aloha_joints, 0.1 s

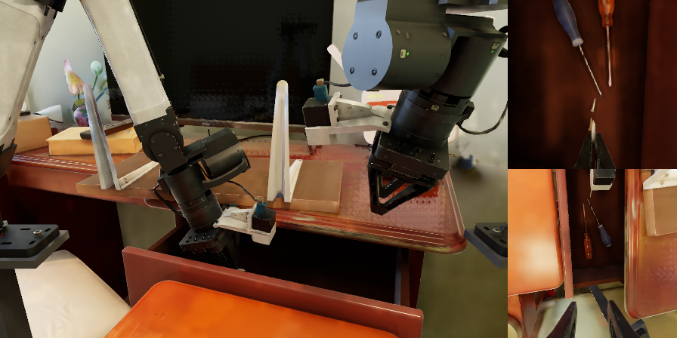R joints 114 86 58 -60 23 44, -46 -141 302, 33 20 -92, 90 -36 25, 31. L joints -74 117 43 6 3 37, 90 54 121, 5 -38 -92, -92 33 -19, 5. Camera -436 -8 464, 95 4 -31, 3 -100 -2
[-1.291, 2.035, 0.751, 0.105, 0.054, 0.639, 0.06, 1.996, 1.496, 1.013, -1.046, 0.398, 0.760, 0.33]

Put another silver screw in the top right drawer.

[-1.288, 2.237, 0.726, 0.389, -0.007, 0.678, 0.00, 1.996, 1.496, 1.013, -1.046, 0.398, 0.760, 0.32]
